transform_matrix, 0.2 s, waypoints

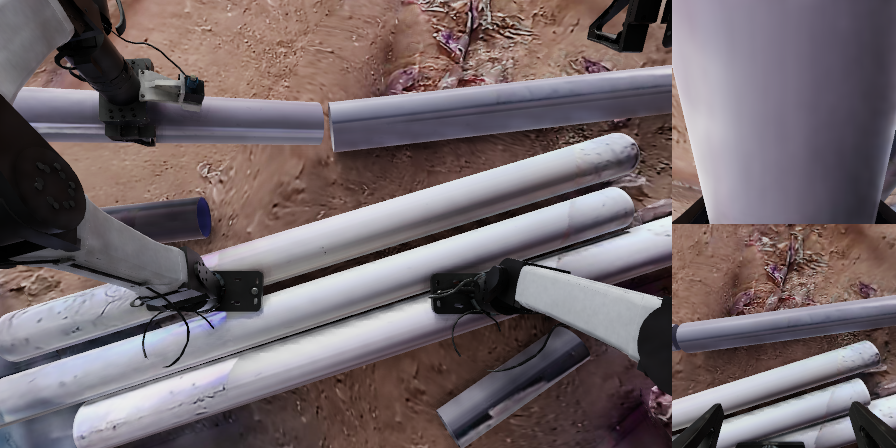R 277 -290 401, 46 2 -89, 1 -100 -1, 95. L 299 357 148, -2 11 -99, -99 -13 1, 86. Camera 18 32 687, 18 -2 -98, 1 -100 2
right matrix: 0.888 0.013 0.459 0.277 0.007 -1.000 0.015 -0.290 0.459 -0.010 -0.888 0.401; gripper: 0.095
left matrix: 0.130 -0.991 -0.021 0.299 -0.985 -0.132 0.112 0.357 -0.113 0.007 -0.994 0.148; gripper: 0.086

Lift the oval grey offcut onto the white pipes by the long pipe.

left matrix: 0.128 -0.991 -0.046 0.295 -0.981 -0.134 0.141 0.357 -0.146 0.027 -0.989 0.145; gripper: 0.046
